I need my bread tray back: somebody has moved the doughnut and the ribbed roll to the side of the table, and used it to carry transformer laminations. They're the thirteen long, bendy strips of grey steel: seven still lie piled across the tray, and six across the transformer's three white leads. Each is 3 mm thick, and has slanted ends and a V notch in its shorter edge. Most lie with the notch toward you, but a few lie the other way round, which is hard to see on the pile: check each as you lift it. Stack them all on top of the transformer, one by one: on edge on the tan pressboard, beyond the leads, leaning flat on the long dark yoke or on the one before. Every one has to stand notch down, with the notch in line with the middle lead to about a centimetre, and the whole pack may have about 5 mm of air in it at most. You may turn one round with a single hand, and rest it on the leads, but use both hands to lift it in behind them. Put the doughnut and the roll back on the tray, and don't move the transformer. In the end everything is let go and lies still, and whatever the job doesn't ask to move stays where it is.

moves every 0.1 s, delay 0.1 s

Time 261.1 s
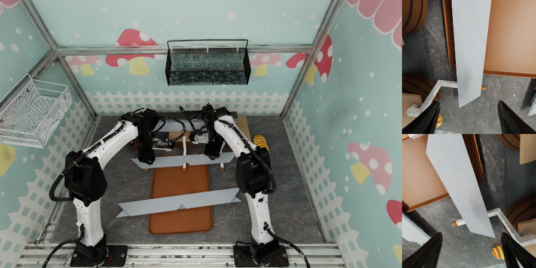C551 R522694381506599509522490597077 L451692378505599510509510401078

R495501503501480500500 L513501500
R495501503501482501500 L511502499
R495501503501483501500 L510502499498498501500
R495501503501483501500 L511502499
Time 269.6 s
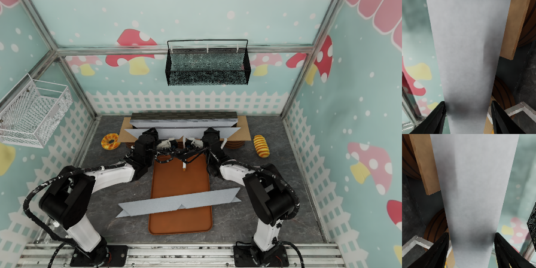C551 R518685403501530595497405530059 L454683401505533594502594467059

R501473536517501500500 L500472538517499501500
R502478527515501500500 L500476530515500501500
R502485519513501500500 L500482522513500502500
R501491518512501500500 L500490521512500501500
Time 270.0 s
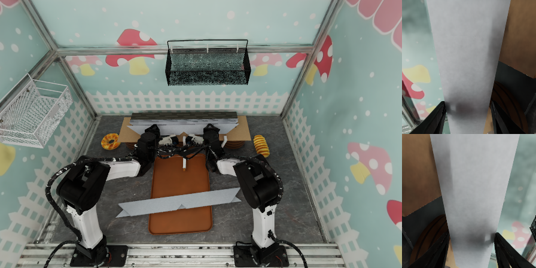C551 R517689413501524597497403525059 L454687410504527596502596473059

R501492516511501500500 L500491519511500501500
R502487515511502500500 L500486517511500501500
R502485513510502500500 L500484516510500501500
R502487511509502500500 L500486514509500501500
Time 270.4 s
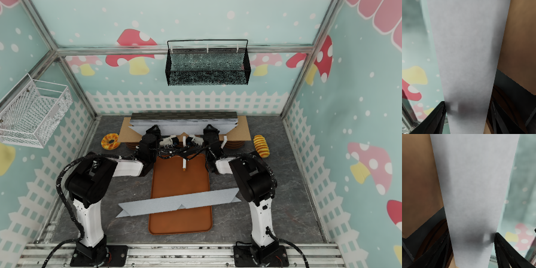C551 R517693416500522598497403522059 L453691413504525597502597475059

R503489509508502500500 L500488513508500501500
R503491509507502500500 L500490512507499501500
R503494510506502500500 L500493512506499501500
R503496510505501499500 L500495512505500501500
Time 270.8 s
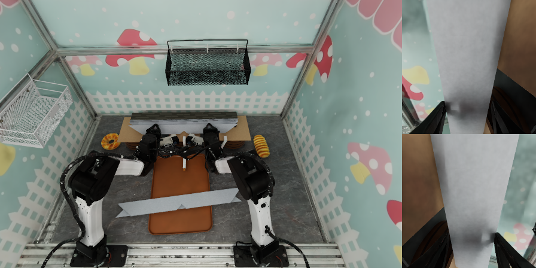C551 R517693418501519598498402519059 L453691415504522598502598478059

R503497509505501499500 L500497511505500501500
R503497506504501500500 L500497509504500501500
R503497505503502499500 L500497507503500501500
R503497504503502499500 L500497506
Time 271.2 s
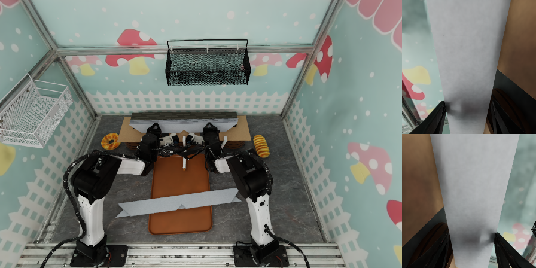C551 R517693419501517599498401517059 L453691417504520598502598480059

R503497504503502499500 L500497506
R503498504 L500497506
R503497504 L500497506
R502498503 L500497505
R502498502 L500497503
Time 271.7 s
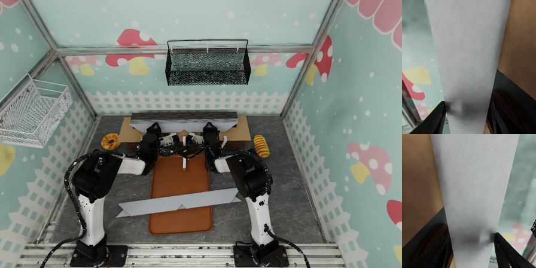C551 R517693420501516599498401516059 L453691418504519598501598481059

R502498501 L500497502
R502498501 L500497501
R502498500 L500497501
R502498500 L500497501
R502498500 L500497500
R502498500 L500497500
R502498500 L500498500
R502498500 L500498500
R502498500 L500498500
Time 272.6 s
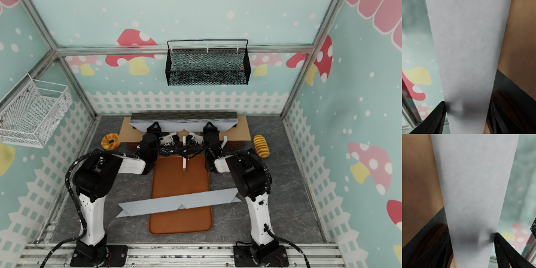C551 R517693420501515599498401515059 L453691418504518598501598482059

R502498500 L500498500
R501498500 L500498500
hold
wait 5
R500499500500500500528 L500498500501500500528
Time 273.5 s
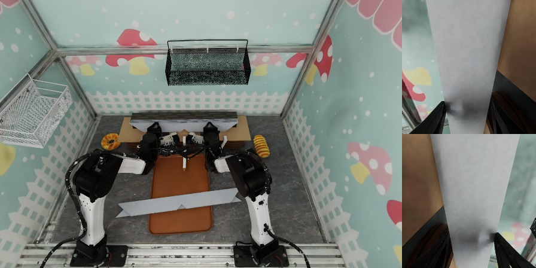C551 R517693420502515599498401515059 L454691418505518598501598482059

R500499500500500500528 L499498500501499500528
R499499500500499504516 L500497500501499497516
R496498499500499507500 L500495500502499495500
R495498499500498507500 L501495500502500494500
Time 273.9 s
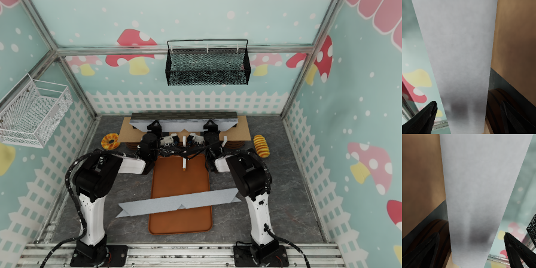C551 R519693420504515599491402515086 L453692418504520598496598480086

R495498499500498507500 L501495500502500494500
R495498499500498507500 L501495500502500495500
R496498499500499505500 L501495500502500496500
R497499494500499503500 L501495496502500498500
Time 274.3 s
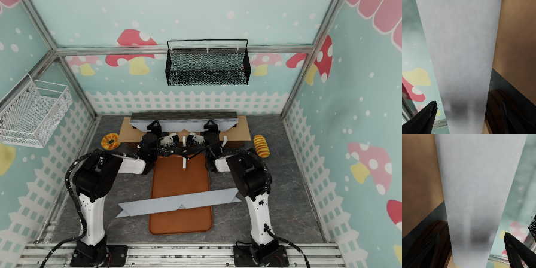C551 R519693420504515599495401515086 L453692418504520598499598480086

R498499490 L501496491
R499496482499499501500 L501495482
R500487477 L500495473499500500500
R498479468493500501500 L501486465492500500500
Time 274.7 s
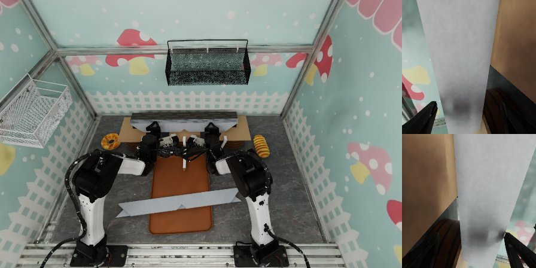C551 R520696417503518598496402518086 L452692416503520598500598480086

R497472463487500500500 L504476461486500499500
R498469460482501500500 L503480455480500499500
R501478457479501499500 L500496450474500501500
R504499466481502497500 L497520460475499503500
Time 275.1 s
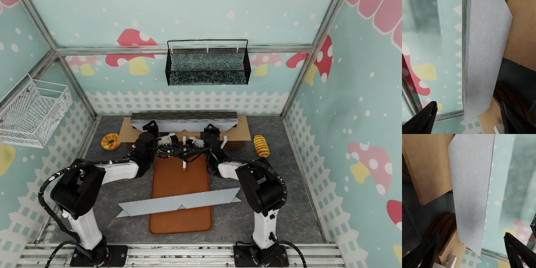C551 R518687406500528596498404528086 L454679406505525597505597475086

R504513466479501496500 L496535457473498505500
R503515464479499495500 L495537453473497506500
R501506465482499496500 L496527452476497505500
R498497463484497498500 L495517448478496503500
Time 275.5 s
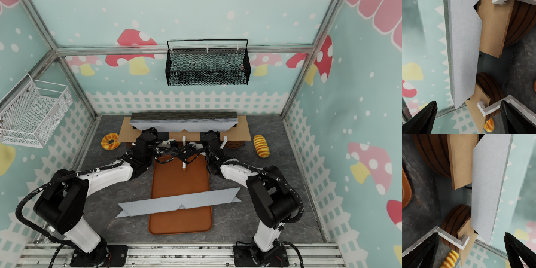C551 R519690395501547588496412547086 L454682395504545589505589455086

R496497462484495498500 L493517447478495503500
R495498463484495498500 L492518447478494503500
R494497462484494498500 L492516446478494503500
R494496462483494498500 L492513445479493503500
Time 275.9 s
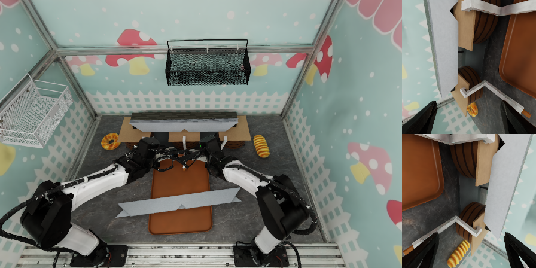C551 R518690384499560580493420560086 L455684381503559580508580441086

R495496462484494498500 L491511446480493503500
R496496460483495498500 L490511445479494503500
R497498457481496497500 L489512444477495503500
R498498461483496497500 L489512449479496503500
